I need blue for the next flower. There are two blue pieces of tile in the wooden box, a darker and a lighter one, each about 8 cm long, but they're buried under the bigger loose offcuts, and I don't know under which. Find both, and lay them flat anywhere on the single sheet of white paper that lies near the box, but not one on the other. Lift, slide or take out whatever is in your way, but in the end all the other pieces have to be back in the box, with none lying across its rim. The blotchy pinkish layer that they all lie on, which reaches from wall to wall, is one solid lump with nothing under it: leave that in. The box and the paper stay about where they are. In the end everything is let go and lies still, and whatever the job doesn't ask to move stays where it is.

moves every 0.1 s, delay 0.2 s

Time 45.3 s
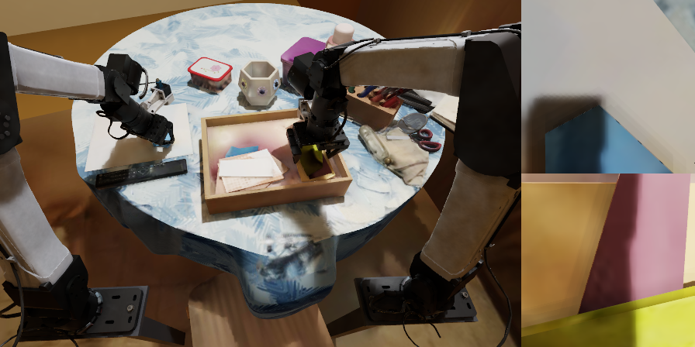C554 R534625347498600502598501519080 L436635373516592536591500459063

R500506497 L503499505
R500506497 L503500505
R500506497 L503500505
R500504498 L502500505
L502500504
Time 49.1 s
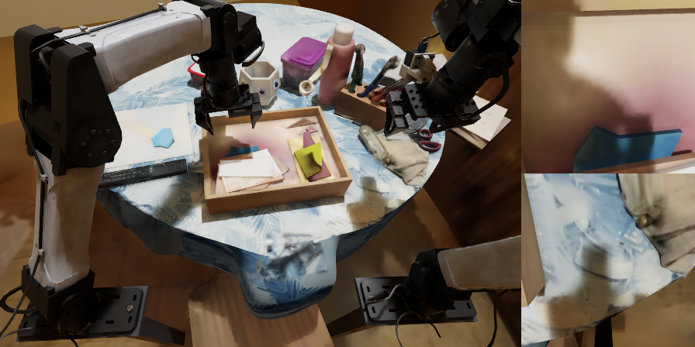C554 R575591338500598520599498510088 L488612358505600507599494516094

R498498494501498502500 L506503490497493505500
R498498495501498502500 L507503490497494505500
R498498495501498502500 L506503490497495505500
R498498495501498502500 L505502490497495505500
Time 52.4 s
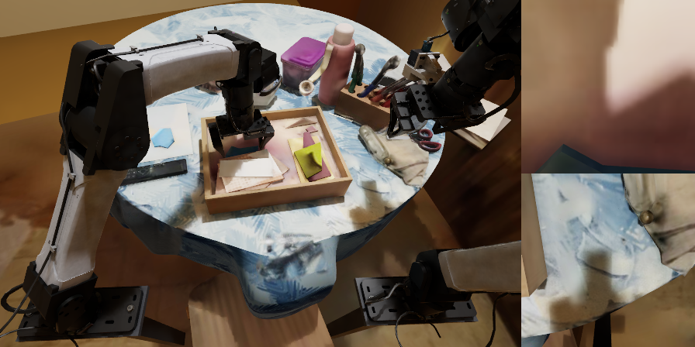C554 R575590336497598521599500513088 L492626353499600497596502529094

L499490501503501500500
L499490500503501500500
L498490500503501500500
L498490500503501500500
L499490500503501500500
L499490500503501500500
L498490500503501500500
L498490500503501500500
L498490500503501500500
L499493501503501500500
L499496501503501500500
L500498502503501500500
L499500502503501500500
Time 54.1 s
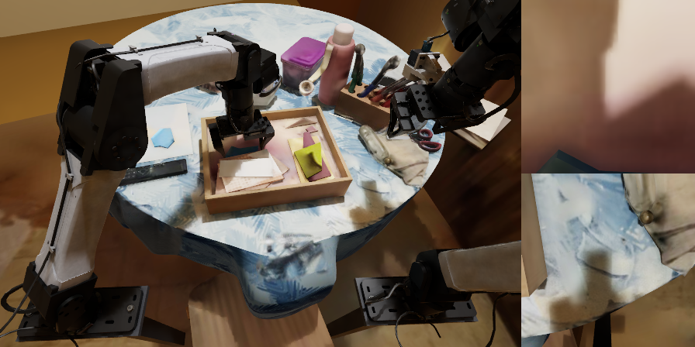C554 R575590336497598521599500513088 L492627354500600498596501529094

L499502501
L499502501
L499502501
L499502501
L499502501
L499502501
L499502501
L499502501
L499502501
L499502501
L499500501501501501472
L499498501501501501472
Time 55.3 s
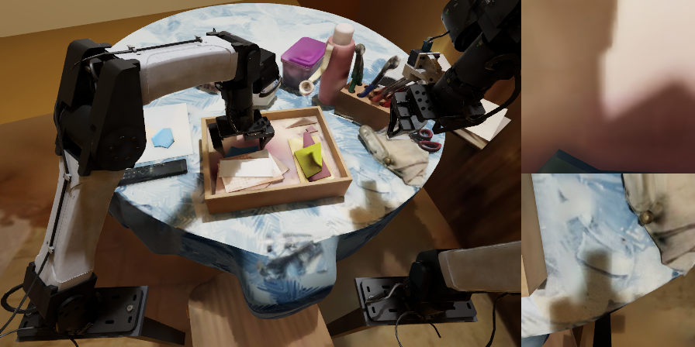C554 R575590336497598521599500513088 L492627354500600499596500529094

L499498501501501501479
L500498501501501501479
L500498501501501501479
L500498502
L500498502
L500498501
L500498501
L500498502
L500498501
L500498501
L500498501
L500498501
L500498501
L497495508
L493493514
L491492519
L490494521
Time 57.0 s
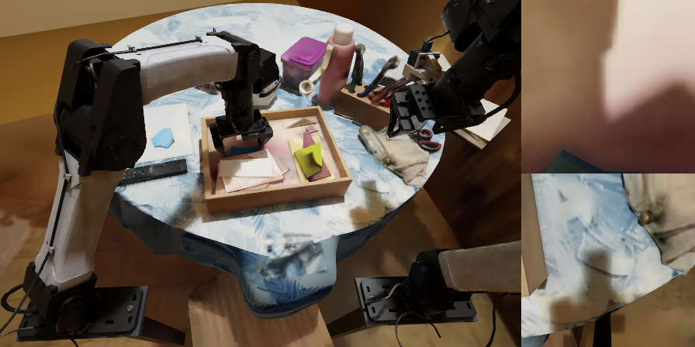C554 R575590336497598521599500513088 L492626354500600499596501528088

L486495520
L488497514
L489500509
L491503507498501502490
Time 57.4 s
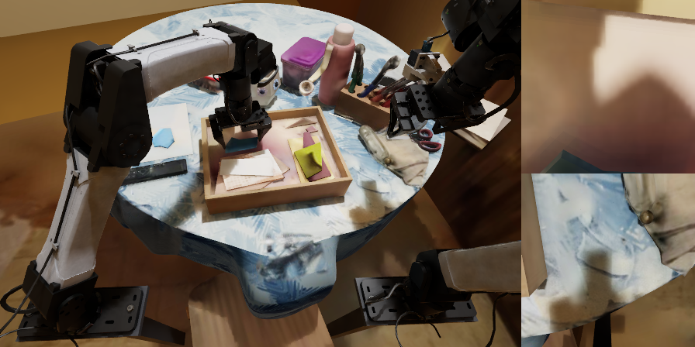C554 R575590336497598521599500513088 L491624360501600501596499528088

L491503508
L490503510
L490502510
L491502508
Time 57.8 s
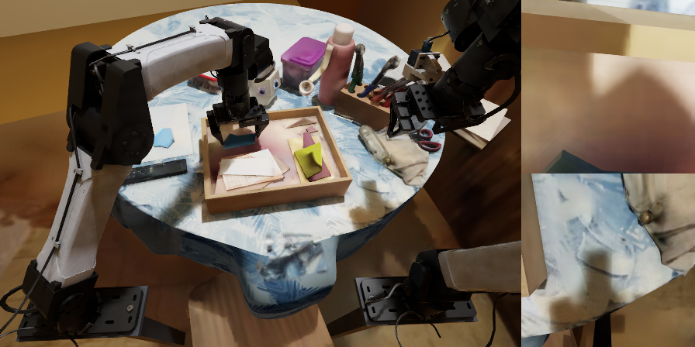C554 R575590336497598521599500513088 L490624362501600501596499527088

L493503504
L494503501
L494503501
L495503501
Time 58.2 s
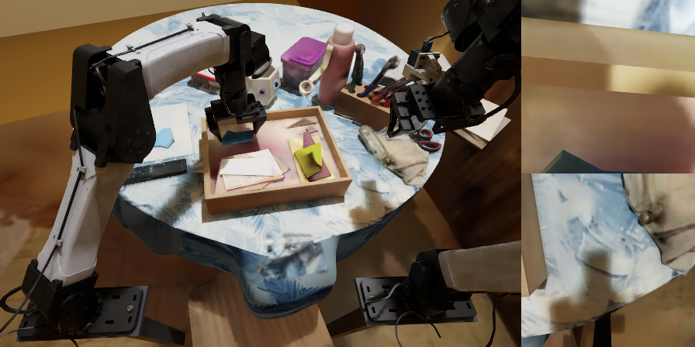C554 R575590336497598521599500513088 L489623364501600502596499527088

L495503502
L495503502
L495503502
L495503502
L495503502
L495503502
L495503502
L496503501
L497502501
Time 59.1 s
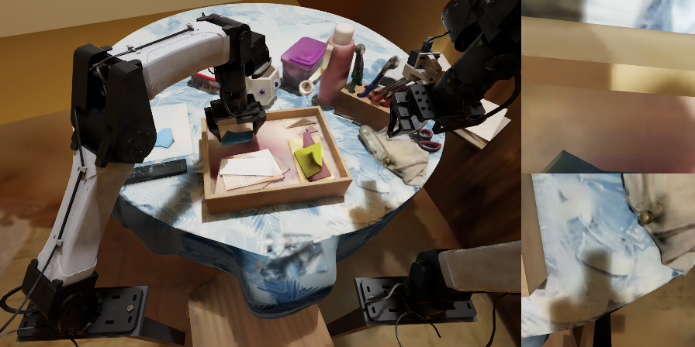C554 R575590336497598521599500513088 L489624364500600501596499527088

hold
hold
hold
L499486500
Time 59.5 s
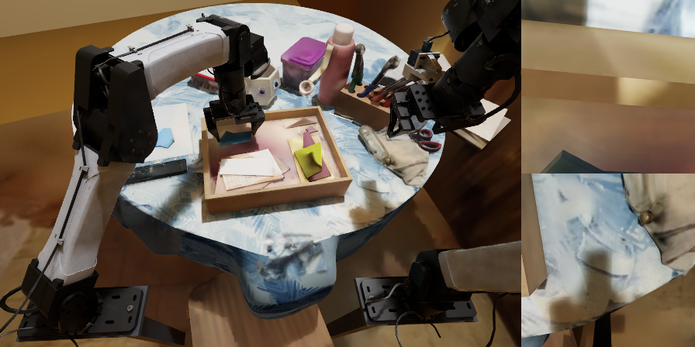C554 R575590336497598521599500513088 L488624364500600500596500527088

L499472500
L489458500
L477451497
L460467494497500503490
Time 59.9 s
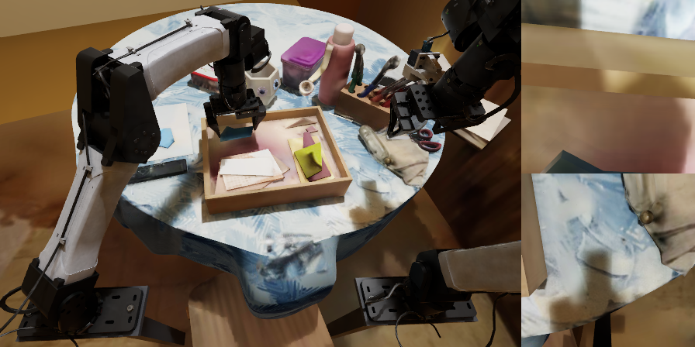C554 R575590336497598521599500513088 L489619366501600502596498527088

L451484492495500504490
L447491489495501504490
L465487492
L471483499505503499490
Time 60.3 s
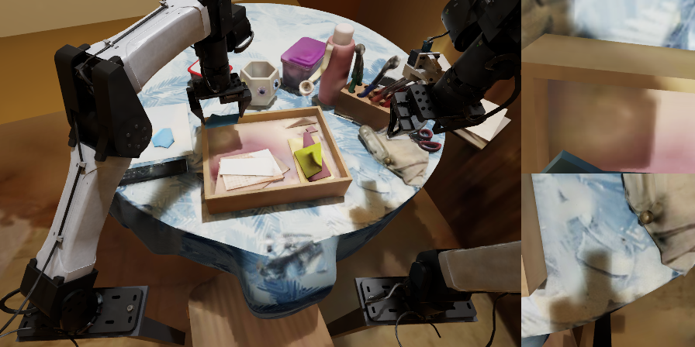C554 R575590336497598521599500513088 L477613366499600498596502529088

L471485504507503497490
L464489503505503498490
L473488507506502497490
L472491508506502497490
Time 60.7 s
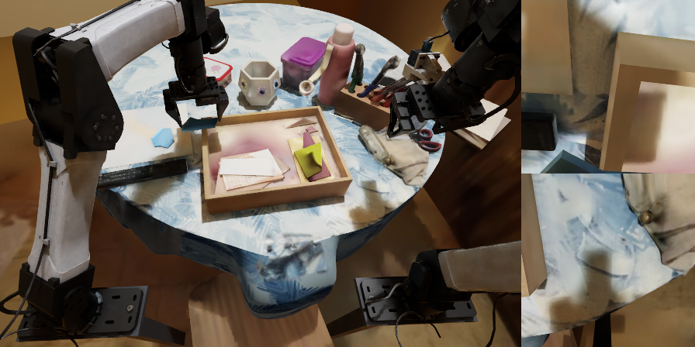C554 R575590336497598521599500513088 L465612364497600495596505528088

L471495505506503498490
L464496503505503498490
L474493504506502498490
L472495506507502498490
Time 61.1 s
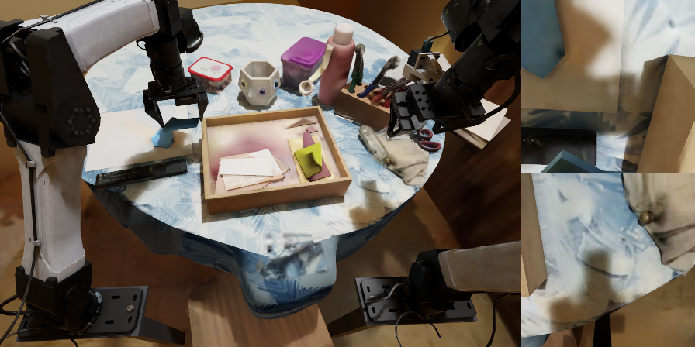C554 R575590336497598521599500513088 L454614365497600494596504528088

L472498505507503498490
L466502504506503499490
L475498506506503499490
L474499507507502499490
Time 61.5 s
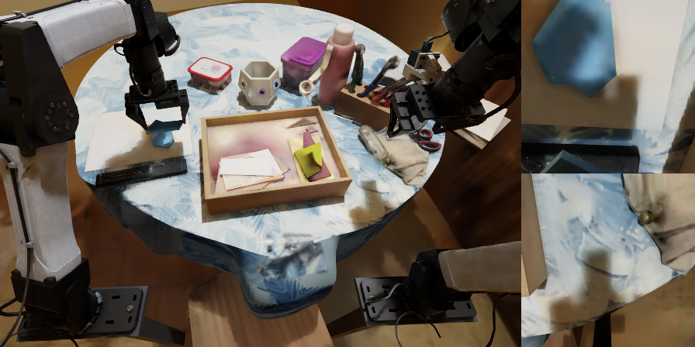C554 R575590336497598521599500513088 L443617365498600495596503528088

L473502506507503499490
L466506504506503499490
L474501505506502499490
L473500507507502499490
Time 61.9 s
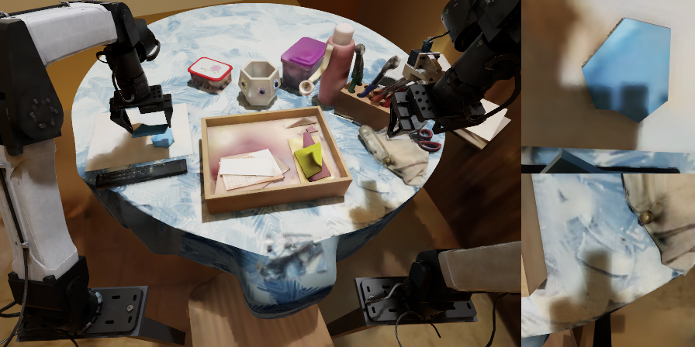C554 R575590336497598521599500513088 L433621365498600495596503528088

L473501507507503499490
L467506506506503500490
L475501505505503500490
L475503506505502500490
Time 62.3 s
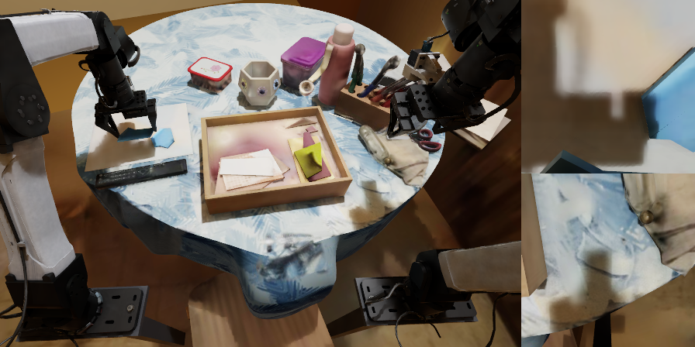C554 R575590336497598521599500513088 L422625366499600496596502528088

L479507505504503500490
L479511504504503500490
L485510502503502500490
L489514502
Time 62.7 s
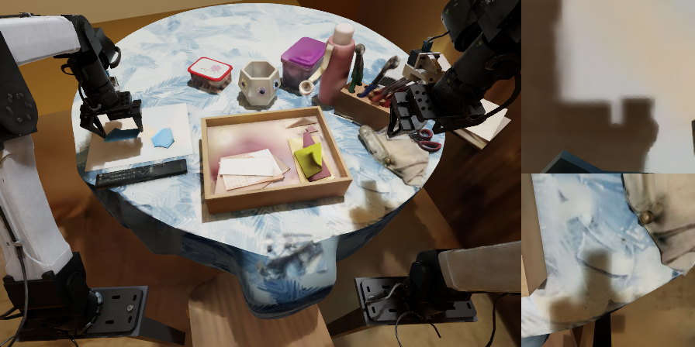C554 R575590336497598521599500513088 L413626367499600498596502527088

L495515503
L497517502
L498514501
L499513501
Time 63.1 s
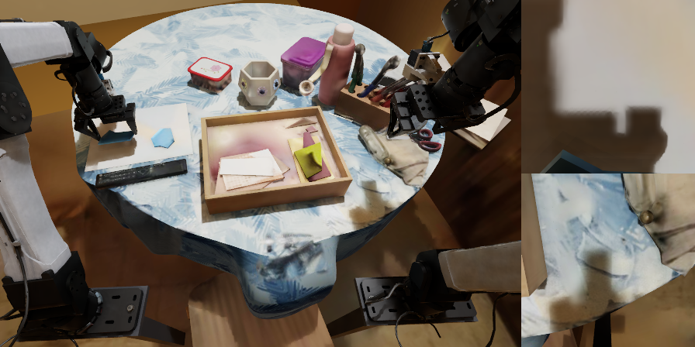C554 R575590336497598521599500513088 L409628367498600500596501526088

L500512501
L500514501
L501515500
L501515500
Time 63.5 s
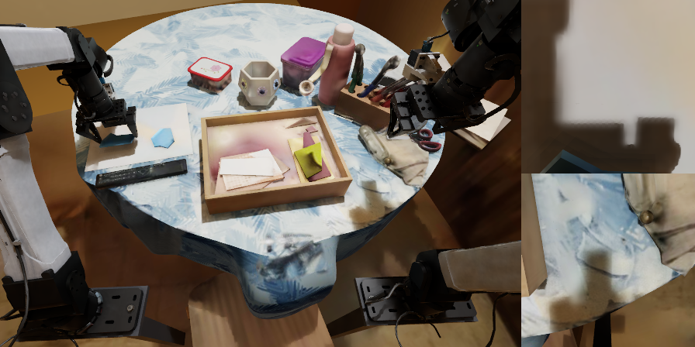C554 R575590336497598521599500513088 L409632367498600500597501526088

L501512500
L501509501
L501506501
L501505500
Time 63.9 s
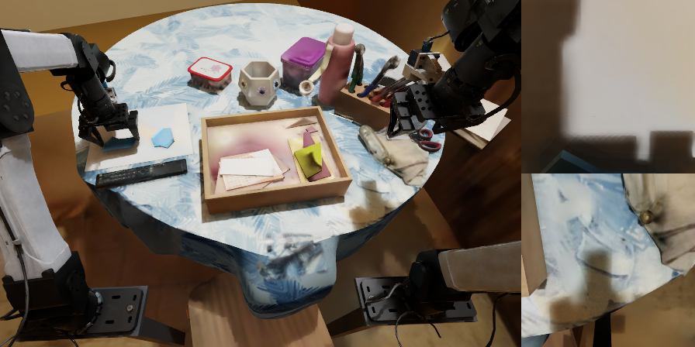C554 R575590336497598521599500513088 L409635367498600500597501526088

L501505499
L501505499
L501505499
L501505499
L501505499
L501505499
L501505499
L501505499
L501504499
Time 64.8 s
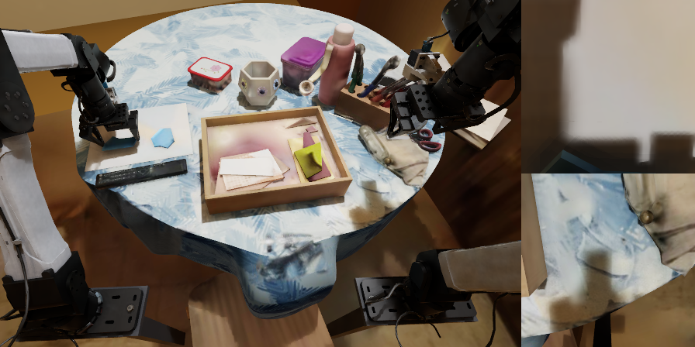C554 R575590336497598521599500513088 L409635368498600501597501526088

L501502500
hold
hold
hold
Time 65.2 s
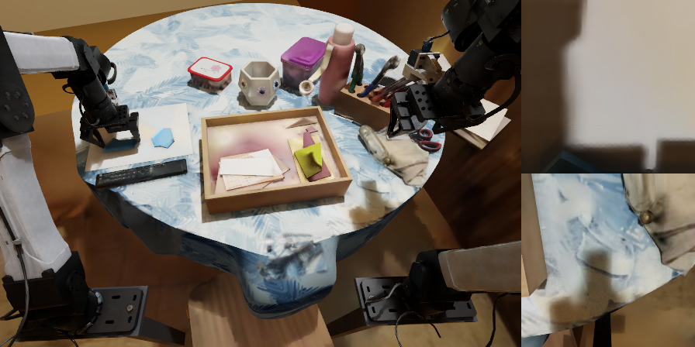C554 R575590336497598521599500513088 L409636367498600501597501526088

hold
hold
L501500499499500499514
L501500499500500499507
L501500499500500499506
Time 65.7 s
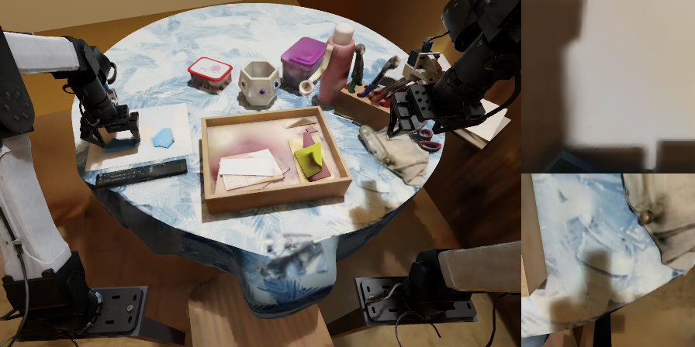C554 R575590336497598521599500513088 L409636368498600501597501526088

hold
hold
hold
L500487500
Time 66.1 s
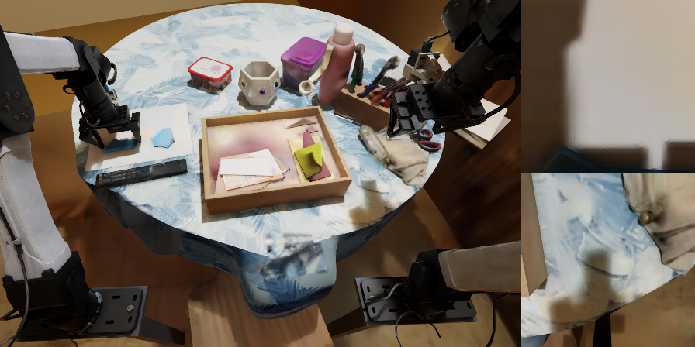C554 R575590336497598521599500513088 L409636367498600500597501526094

L500475500
L500460499
L500447499502501500500
L500439489505502501500
L500434478508502501500
L499431467511503502500
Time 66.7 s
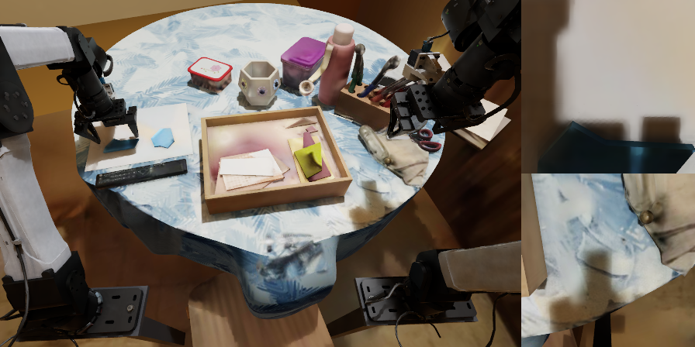C554 R575590336497598521599500513088 L408630367499600500597501525094

L498434459512503502500
L498439457512504503500
L498443458512504503500
L499451465511504503500
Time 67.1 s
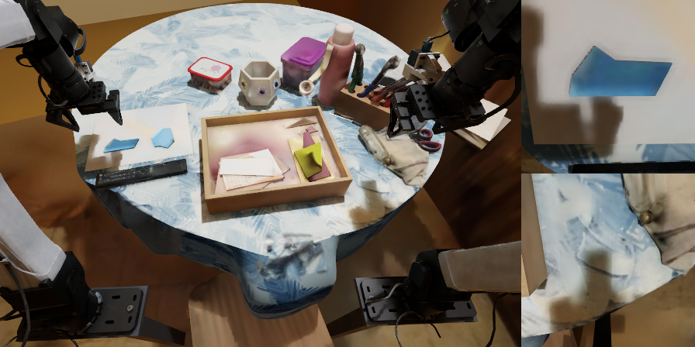C554 R575590336497598521599500513088 L408610358497599511597501523094

L499459469509504503500
L500475481505503502500
L501488489502502501500
L501495495
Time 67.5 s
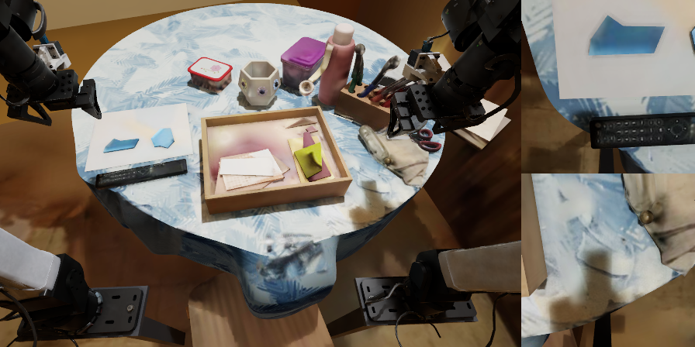C554 R575590336497598521599500513088 L407596348494597522598501521094

L501496496
L501495497
L501495498
L501495498
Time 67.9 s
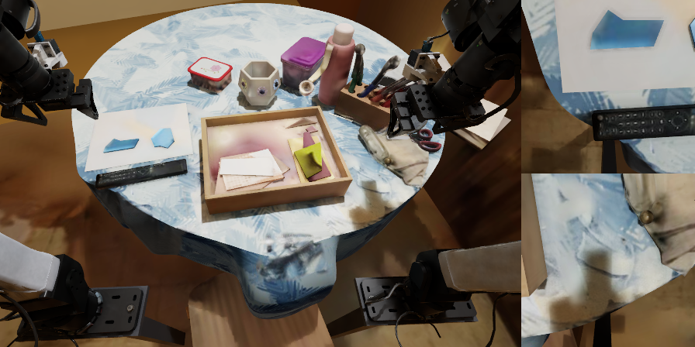C554 R575590336497598521599500513088 L407594346494597523598501519094

L501495498
L501495498
L501495498
L501495498
L500495499
L500496499
L500497500
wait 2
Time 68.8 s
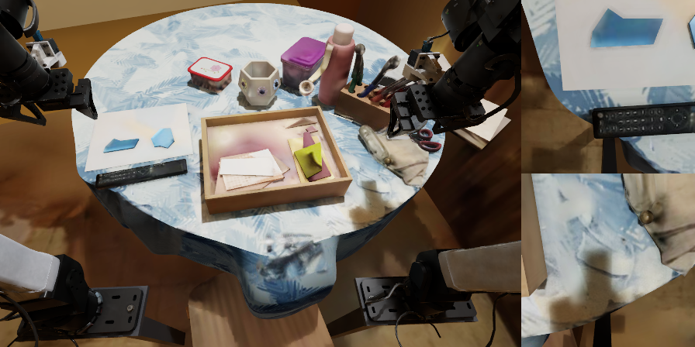C554 R575590336497598521599500513088 L408593345494597523598501519094

hold
hold
hold
hold
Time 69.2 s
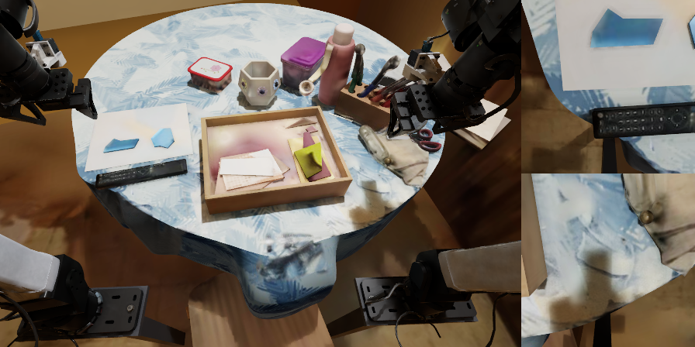C554 R575590336497598521599500513088 L408593345494597523598501519094

hold
hold
hold
hold
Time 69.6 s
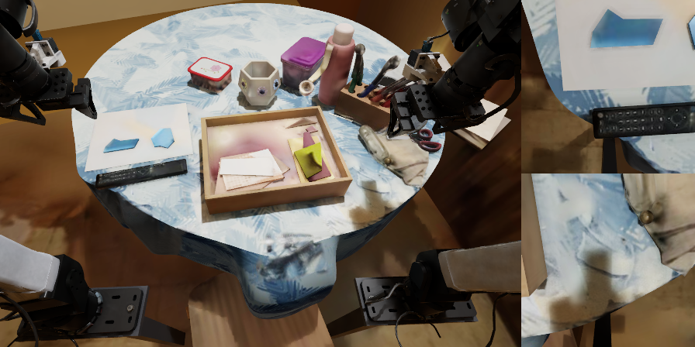C554 R575590336497598521599500513088 L408593345494597523598501519094

hold
hold
hold
hold
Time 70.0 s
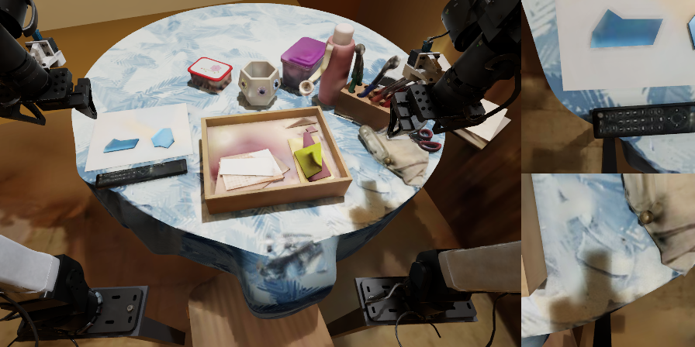C554 R575590336497598521599500513088 L408593345494597523598501519094

done
